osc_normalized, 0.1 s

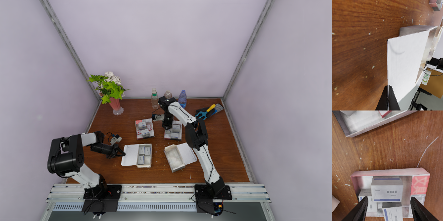R 412 -55 80, 3 6 -100, 99 -15 2, 64. L 206 231 48, -1 -77 -64, 1 -64 77, 1. Camera -120 -47 889, 64 0 -77, 0 -100 0

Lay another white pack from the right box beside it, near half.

[0.001, -0.001, -0.019, -0.005, 0.004, 0.005, -0.42, 0.000, 0.000, 0.000, 0.000, 0.000, 0.000, 1.00]
